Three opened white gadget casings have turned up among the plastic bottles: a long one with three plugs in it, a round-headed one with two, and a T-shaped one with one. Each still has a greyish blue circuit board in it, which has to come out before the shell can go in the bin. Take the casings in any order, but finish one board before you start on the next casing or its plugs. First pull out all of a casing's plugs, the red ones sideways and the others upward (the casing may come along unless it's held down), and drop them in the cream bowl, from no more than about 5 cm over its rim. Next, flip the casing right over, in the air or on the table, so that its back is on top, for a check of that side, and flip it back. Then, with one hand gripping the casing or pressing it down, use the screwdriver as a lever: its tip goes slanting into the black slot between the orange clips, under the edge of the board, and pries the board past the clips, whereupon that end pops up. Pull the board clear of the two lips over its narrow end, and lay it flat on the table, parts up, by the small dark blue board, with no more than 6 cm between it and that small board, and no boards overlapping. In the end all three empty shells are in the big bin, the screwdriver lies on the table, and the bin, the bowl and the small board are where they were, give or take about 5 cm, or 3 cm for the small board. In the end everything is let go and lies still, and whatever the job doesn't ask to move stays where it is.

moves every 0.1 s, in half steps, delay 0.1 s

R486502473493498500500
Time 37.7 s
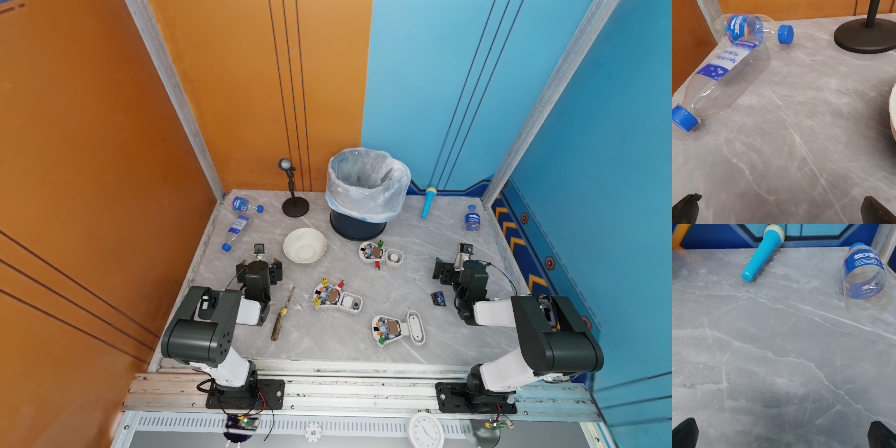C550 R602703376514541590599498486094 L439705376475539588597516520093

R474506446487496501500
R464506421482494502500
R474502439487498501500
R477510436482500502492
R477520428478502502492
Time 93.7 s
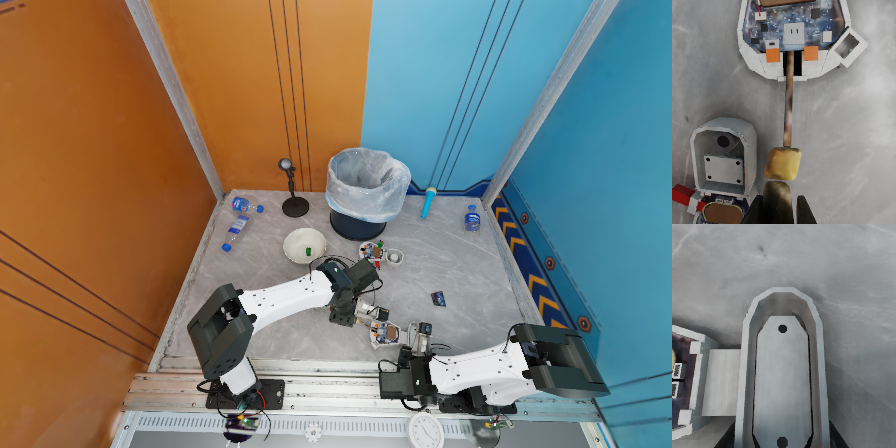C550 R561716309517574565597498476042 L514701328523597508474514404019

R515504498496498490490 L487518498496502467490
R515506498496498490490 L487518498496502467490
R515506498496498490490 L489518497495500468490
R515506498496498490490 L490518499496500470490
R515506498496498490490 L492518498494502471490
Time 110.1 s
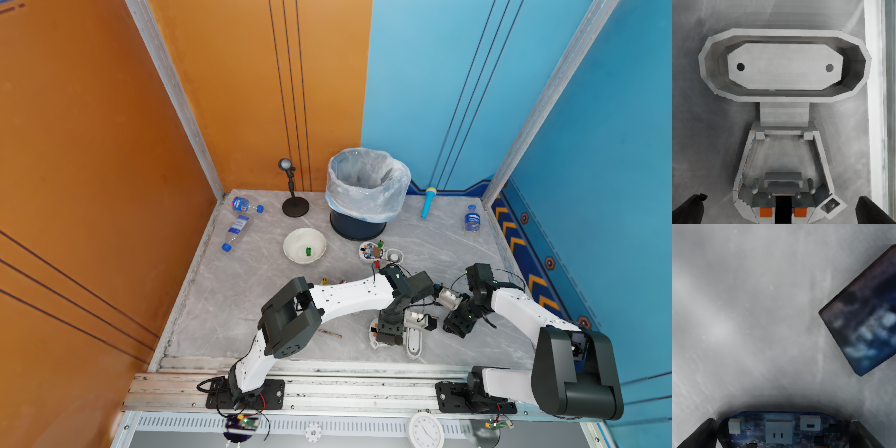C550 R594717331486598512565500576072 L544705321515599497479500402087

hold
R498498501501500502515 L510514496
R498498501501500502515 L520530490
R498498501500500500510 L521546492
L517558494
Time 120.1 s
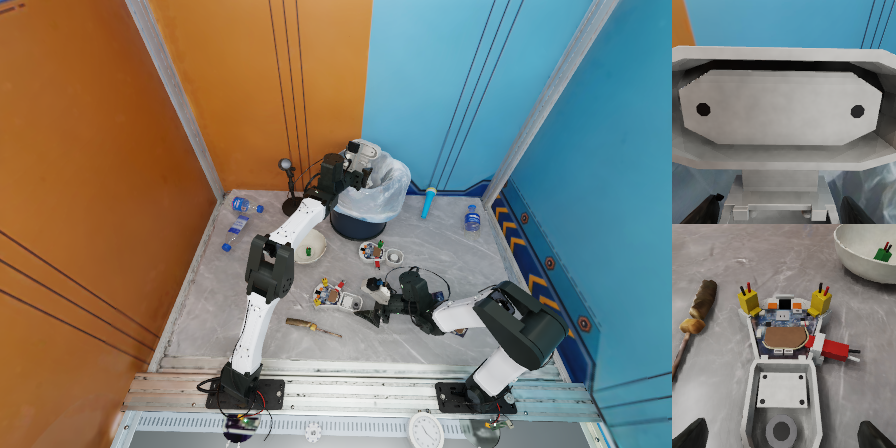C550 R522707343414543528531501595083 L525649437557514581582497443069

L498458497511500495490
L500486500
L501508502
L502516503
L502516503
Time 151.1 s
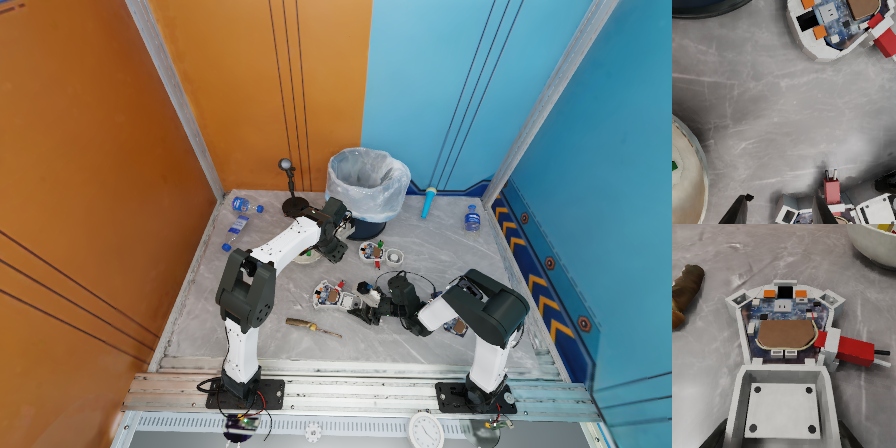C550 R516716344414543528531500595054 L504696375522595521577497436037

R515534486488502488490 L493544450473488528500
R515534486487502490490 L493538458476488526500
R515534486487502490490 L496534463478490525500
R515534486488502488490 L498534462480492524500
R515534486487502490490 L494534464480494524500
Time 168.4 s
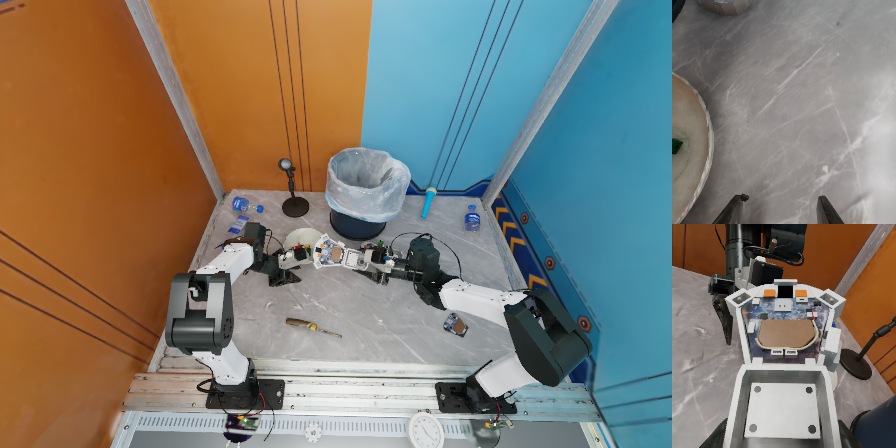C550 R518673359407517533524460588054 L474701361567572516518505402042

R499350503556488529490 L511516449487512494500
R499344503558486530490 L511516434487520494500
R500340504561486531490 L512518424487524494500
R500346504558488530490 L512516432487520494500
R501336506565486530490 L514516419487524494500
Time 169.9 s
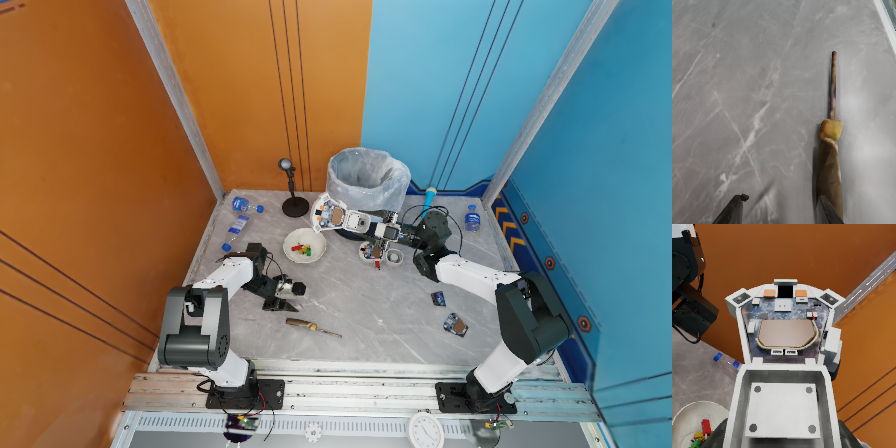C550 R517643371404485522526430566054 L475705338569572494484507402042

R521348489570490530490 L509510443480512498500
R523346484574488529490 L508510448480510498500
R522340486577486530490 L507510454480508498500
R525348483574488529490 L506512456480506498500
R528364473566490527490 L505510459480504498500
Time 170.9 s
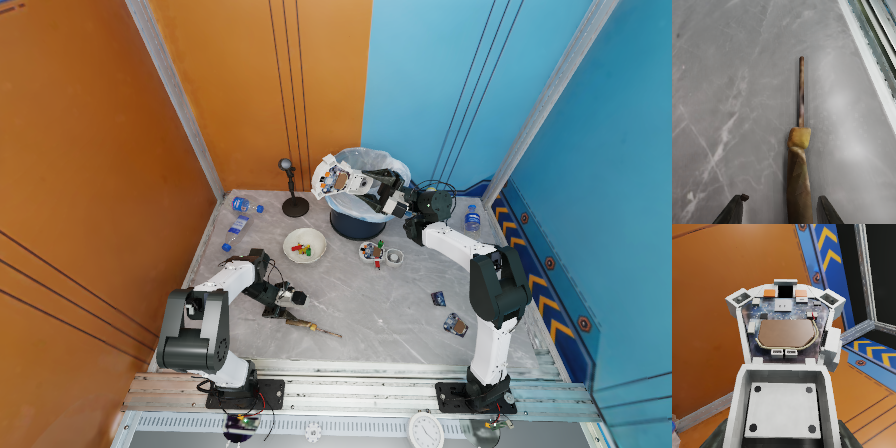C550 R517618380408462500536413532054 L476706331568572487477505403042

R525424473535498516490 L502504487490500499500
R524426471534498514490 L503504493494500499500
R524428471533498515490 L502504499
R524428471533498515490 L503502501
R524436471570518515490
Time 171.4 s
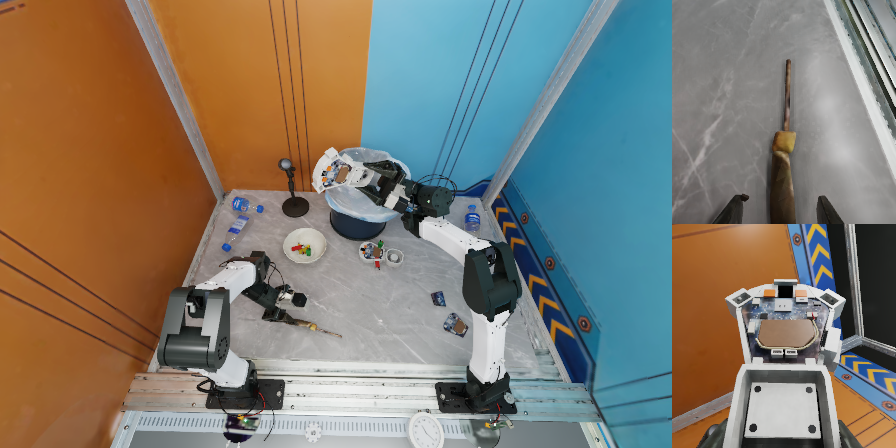C550 R517613381409459494539411525054 L476706329568571483476500403042

R523442469608540518490
R524448466642558521490
R522448468659568522490
R522448468669572523490
R522448468674576524490
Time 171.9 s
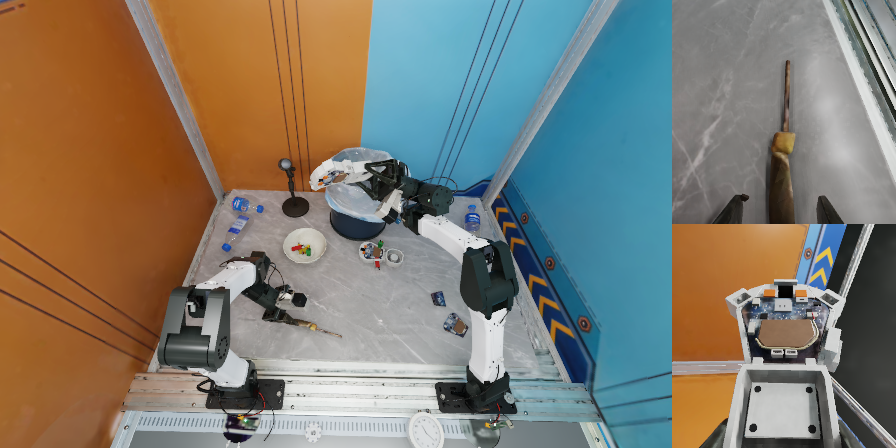C550 R518612381409459492541416466054 L477706329568571483476500403042

R523450469674576524490
R523448469677578525490
R522448468636556522490
R523448469595536517490
R523448469561520514490
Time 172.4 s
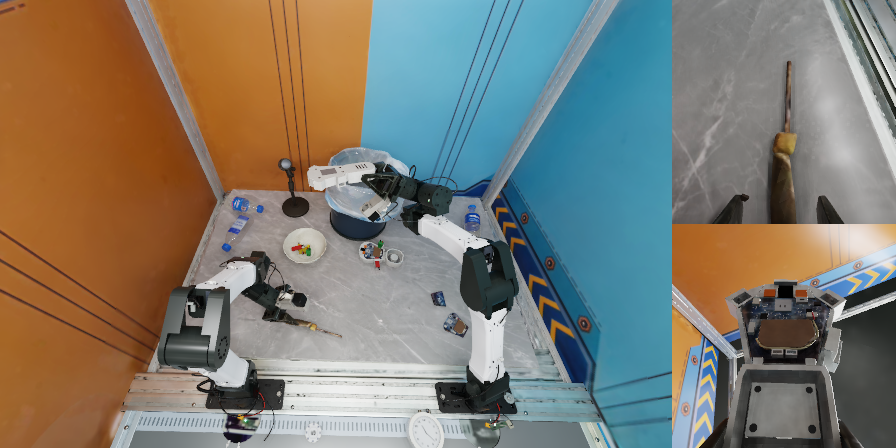C550 R517612381408460492519474406054 L477706329569571483476500403042

R522448468546514514490
R522446468536510513490
R522448468533506512490
R521448469528504511490
R519452470523504511490
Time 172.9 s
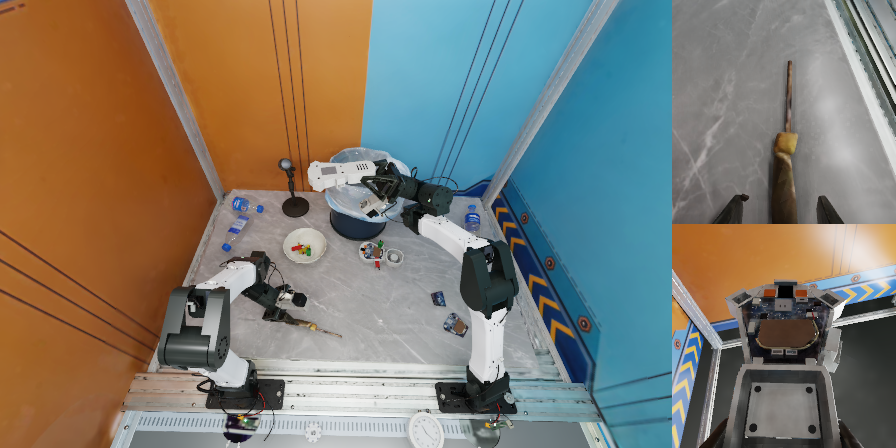C550 R518611380409460492514488402054 L477706329569571484476500403042

R513466476514502508490
R507476481508500505490
R508478486
R505482490
R504486495
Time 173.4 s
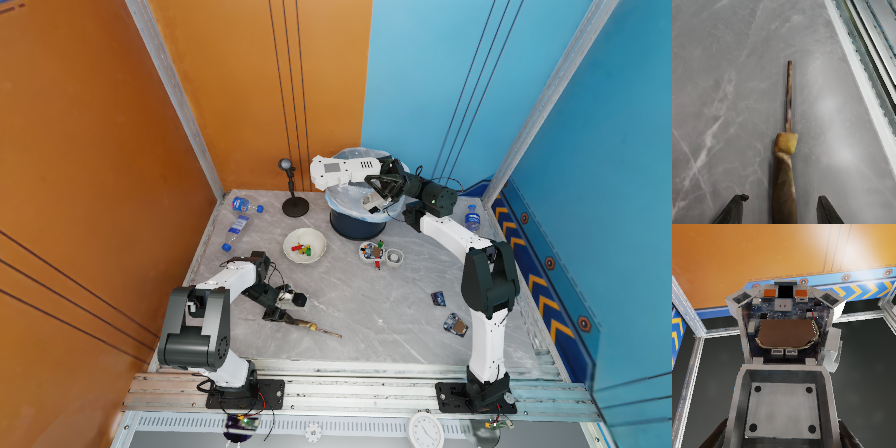C550 R520608378410458489513498401054 L477706329569571484476500403042

R502494499
R500500504
R500502507
R500502507
R499502506
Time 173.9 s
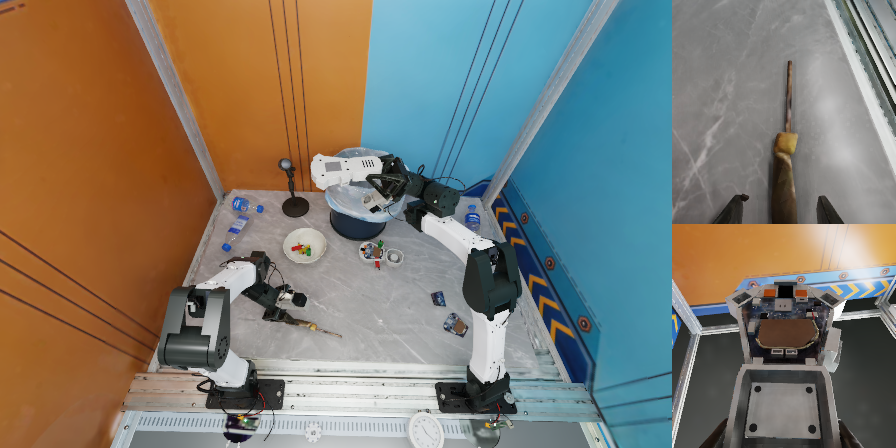C550 R520606376410458488514499401054 L477706329569571484476500403042

R499502506
R499502506
R499502506
R500502504
R499502503
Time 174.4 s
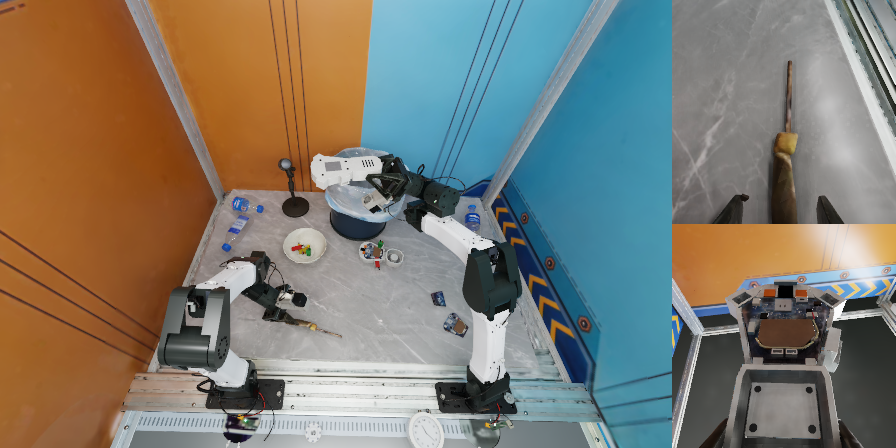C550 R520606377410458489514498401054 L477706329569571484476500403042

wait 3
R498502501457480496490 L507520496500498500500
R498502501417458490490 L516542492500496500500
R498502501382440488490 L522550494
R500502500364432485490 L522546505
R500502500357426485490 L518534517506496499500
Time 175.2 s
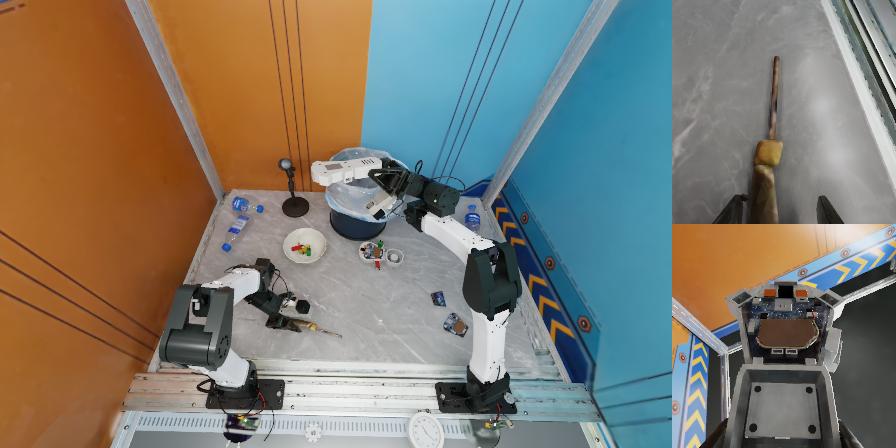C550 R520606377411457489529462412054 L479712325568571481476497403042

R500502500351424483490 L513526518508496498500
R500502500350424484490 L510518517506496499500
R500502500349422483490 L508512514506496499500
R498502501347422484490 L507508512506498499500
R498502501346422482490 L504504510
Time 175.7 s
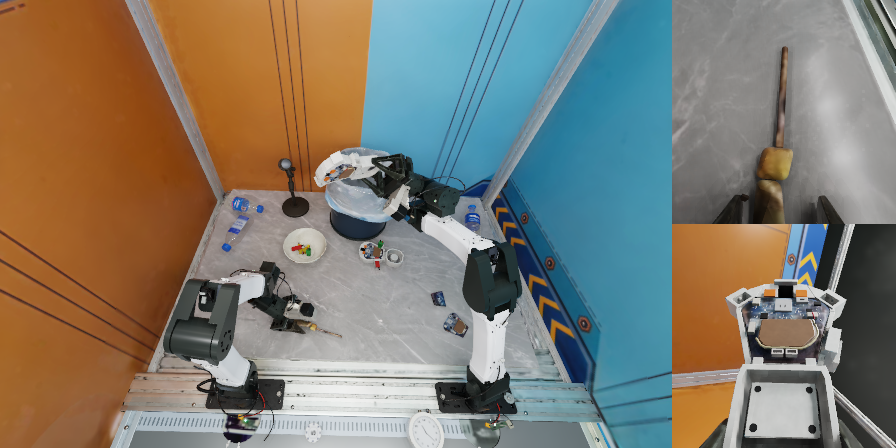C550 R520605378411455489546412490054 L481717326568571483478498402042

R498504501346422482490 L504502510
R498504501344420483490 L502500508
R505532492377446479490 L501500506
R512562485411470477490 L501500506
R515584479438490472490 L502500503
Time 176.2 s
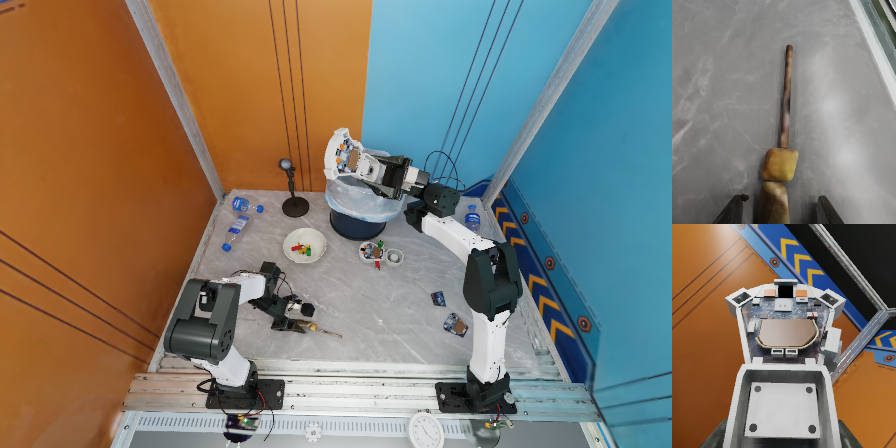C550 R521607378411455492525438574054 L481718327568571484478499402042

R517592473458498470490
R514596470467500466490
R512602469474500465490
R512610469475500464490
R511616468478498464490
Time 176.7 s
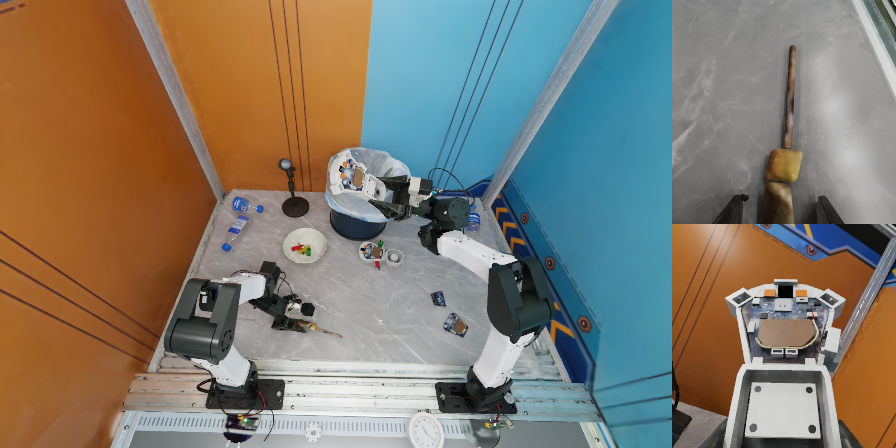C550 R526621374406467507521459589054 L481718327569571485478500402042

R511620465478498464490
R506590471485494472490
R506590468486492473490
R509594464486492473490
R513610457482492471490
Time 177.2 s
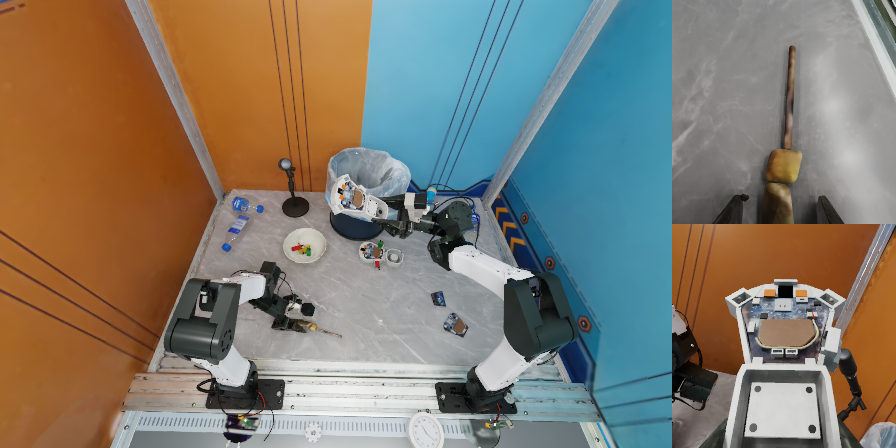C550 R529636372403483516521468593054 L481718327569571485478500402042

R509594457485490476490
R509592457486490478490 L500500500500500500460
R509596454486490478490 L500500500500500500460
R514602454485490476490 L500500500500500500481
R516604453484492477490 L498500501500500500482
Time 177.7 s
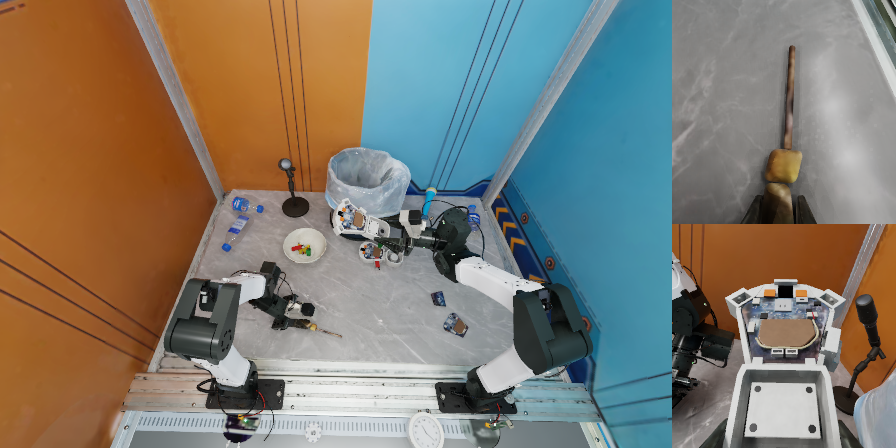C550 R532652368402500521520477595054 L481718327569571485478500402019

R516606453485490479490 L498500501500500500482
R514606449483490480490 L498500501500500500482
R507578454489488486490
R507574454488488488490 L500498500
R508574453489486490490 L500500500
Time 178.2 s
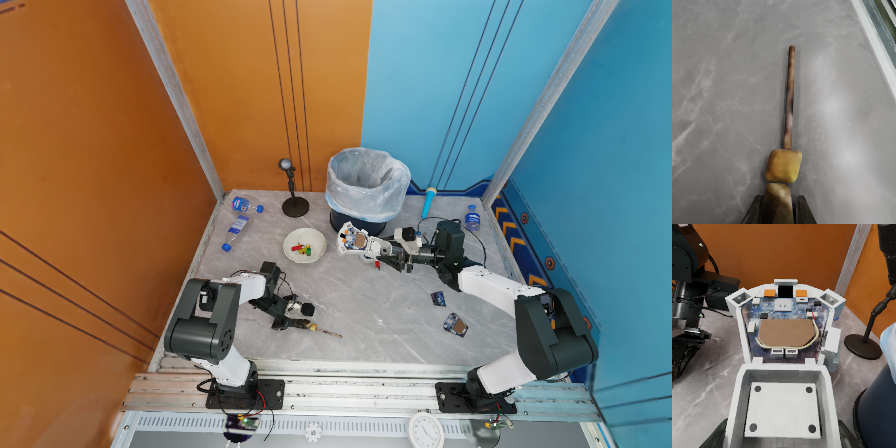C550 R535670365405517525523485596054 L481718327569571485478500402019

R509584450488486488490
R506570452489486493490
R506574452489486493490
R506582452486486492490
R507594451483488492490
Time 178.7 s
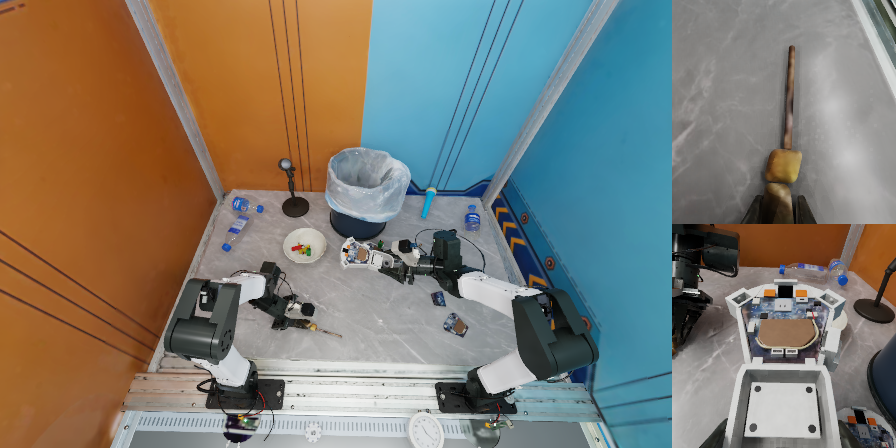C550 R538683362408528527525488596054 L481718327569571485478500402019

R502584454482486494490
R502586454481486495490
R501586455483488496490
R501594452482488497490
R497572457487486501490
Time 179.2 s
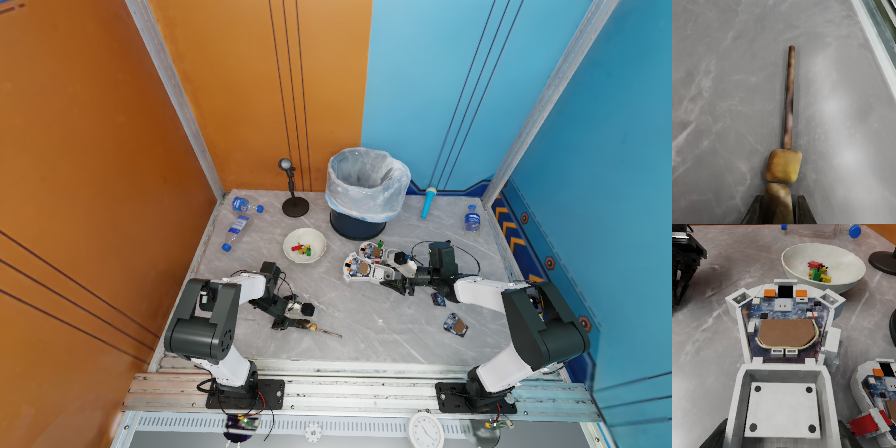C550 R541699359413541527527495596054 L481718327569571485478500402019

R492560465490486504490
R487546471495484508490
R484546470495484508490
R484538466495484510490
R484530466495484510490
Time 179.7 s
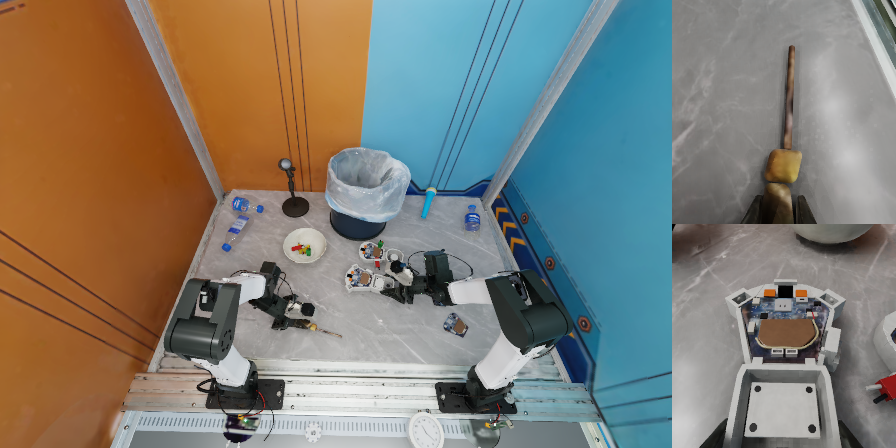C550 R543711358417549526530499596054 L481718327569571485478500402019

R482524467496484512490
R481522465496482512490
R483524461493484511490
R487528456489486509490
R490532452485486507490
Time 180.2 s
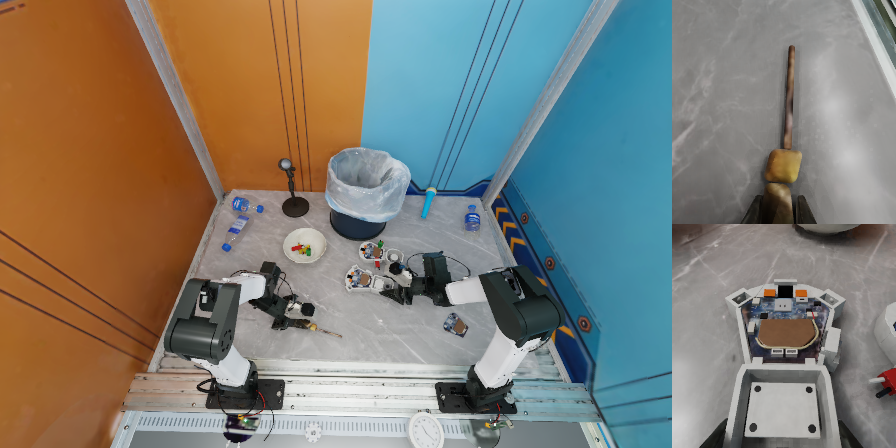C550 R543714359417549528530497595054 L481718327569571485478500402019

R493536450482488504490
R494540448480488503490
R494540448480488503490
R494540448480488503490
R494540448480488503490
R495540449480488503490
R495538449480488503490
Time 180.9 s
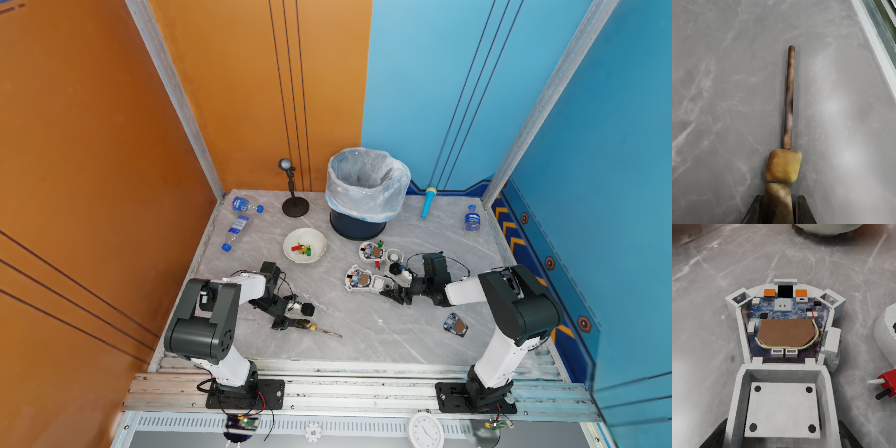C550 R543714359417548528530497595054 L481718327569571485478500402019

R497534453480490503490
R498526462484494501490
R499522472487496498490
R500520474487496498490
R500520474486496497490
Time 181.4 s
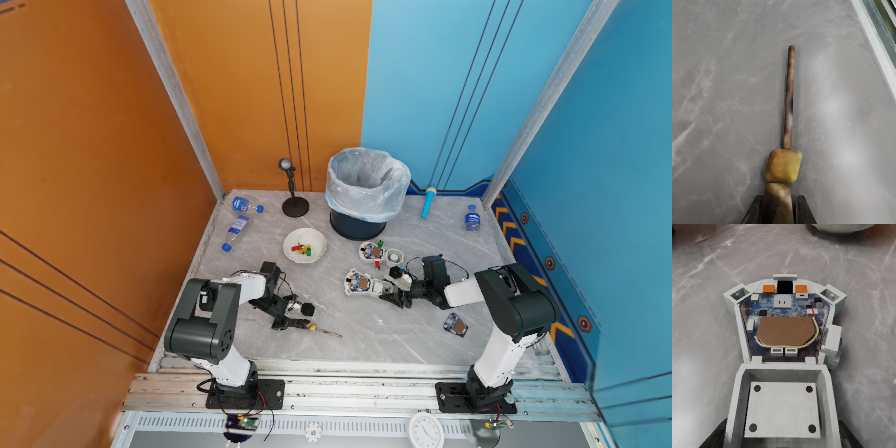C550 R542716357415547524527498596054 L481718327569571485478500402019

R500520474485498498490
R500520474485498498490
R500522474485498498490
R500522474485498498490 L499466503502500508490
R500520474485498498490 L500432507507500515490
R500520474485498498490 L503414540516502526490
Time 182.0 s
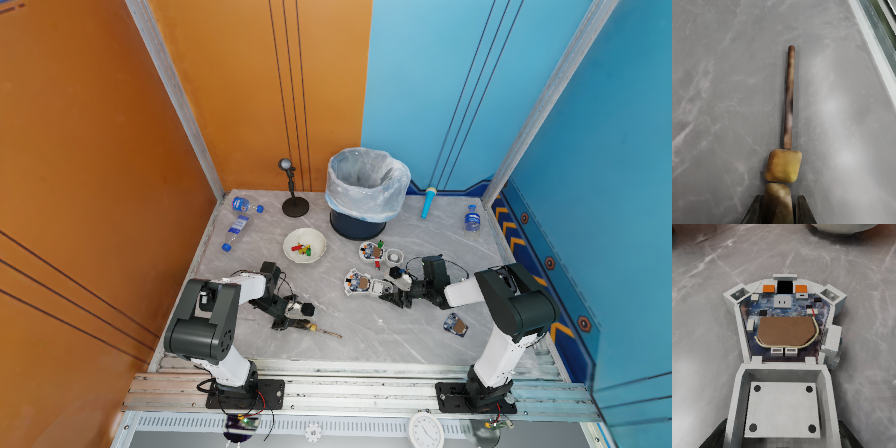C550 R542716357415547524526498596054 L482716327568571484478499402019

R500520474485498498490 L504414568520500537490
R500520474485498498490 L501440579516498542490
R500520474485498498490 L495460576514496545490
R500522474485498498490 L489476570511494545490
R500520474485498498490 L488478573513494544490
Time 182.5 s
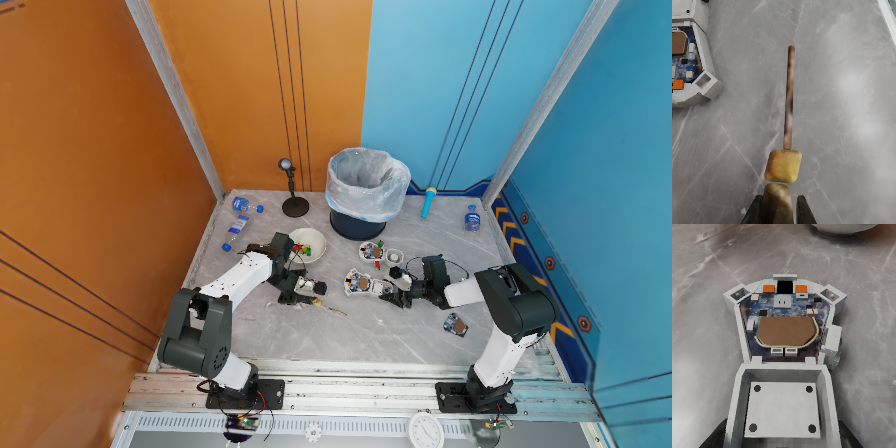C550 R542716357415547524526498596054 L486700341556583493474509404019

R500522474485498498490 L488472580516494544490
R500520474485498498490 L490470583519496542490
R500520474485498498490 L491468585520496544490
R500520474485498498490 L490468583520496544490
R500520474485498498490 L488468580521496541490
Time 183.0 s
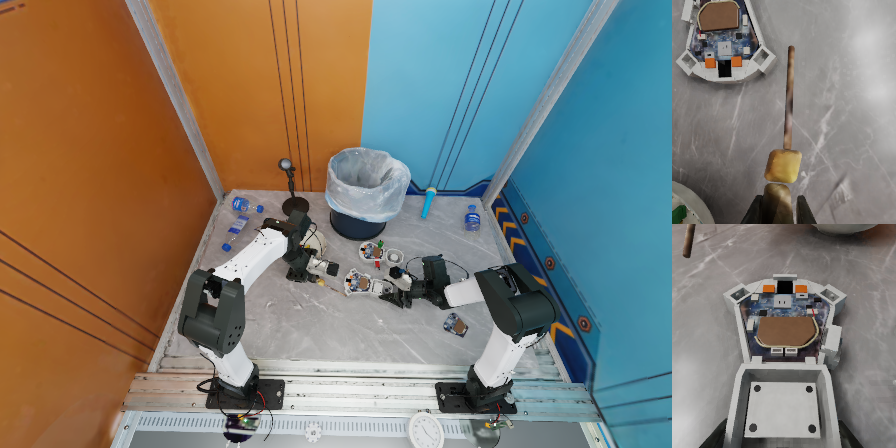C550 R542716357415547524526498596054 L488694356537593500471512405019

R500522474485498498490 L483476557515496533490
R500522474485498498490 L487480548515496533490
R500520474485498498490 L491482543515496533490
R500520474485498498490 L500482547517496532490
R500522474485498498490 L499482545517496527490
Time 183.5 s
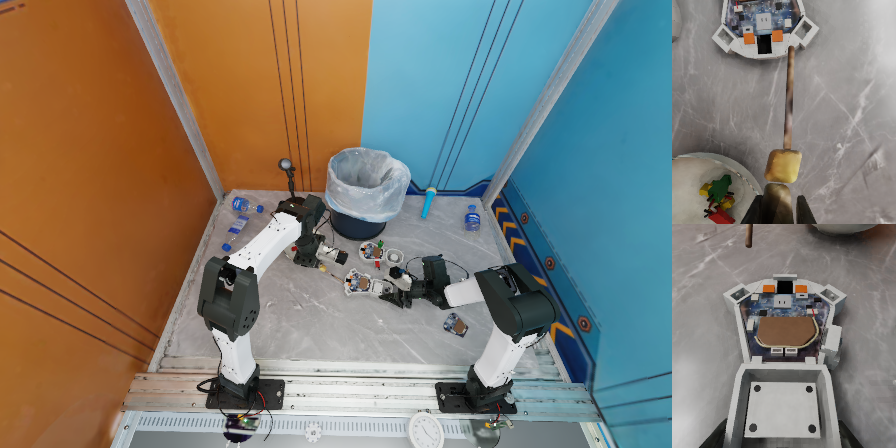C550 R542716357415547524526498596054 L490690365521598507468513406019

R500520474485498498490 L497488533515494524490
R500520474485498498490 L497494523514494522490
R500522474485498498490 L502496515513494520490
R500520474485498498490 L505496516513496518490
R500520474485498498490 L507494519515494517490
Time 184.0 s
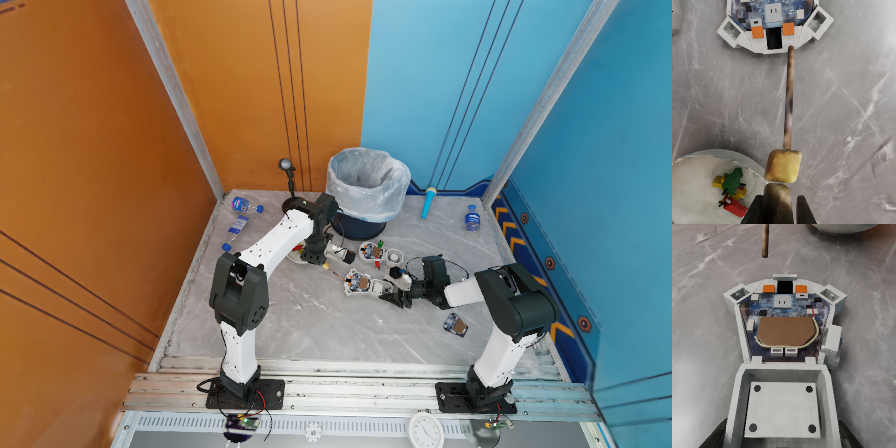C550 R542716357415547524526498596054 L492690367511599509466512407019

R500520474485498498490 L505494520514494515490
R500520474485498498490 L502492522513494513490
R500520474485498498490 L497490523513494510490
R500522474485498498490 L493490523512496509490
R500522474485498498490 L492488521511496507490
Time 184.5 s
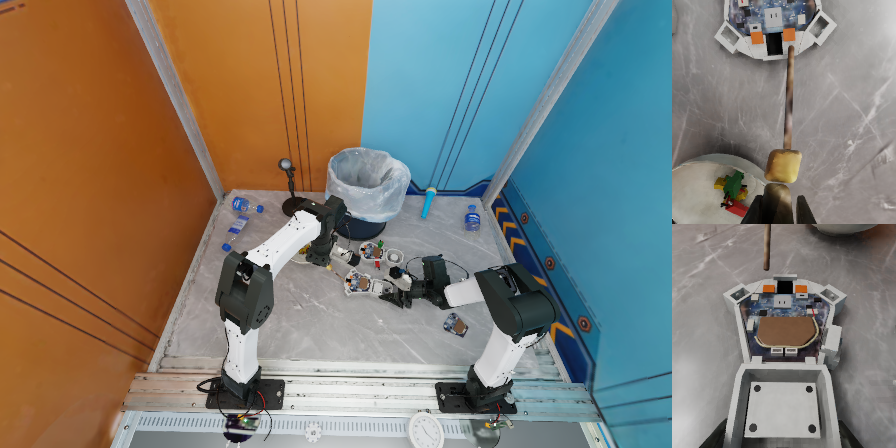C550 R542716357415547524526498596054 L494690367506599510466512407019

R500520474485498498490 L494488520511496507490
R500520474485498498490 L494488520513496506490
R500522474485498498490 L497492518510498505490
R500520474485498498490 L498494513508498502490
R500520474485498498490 L502494511
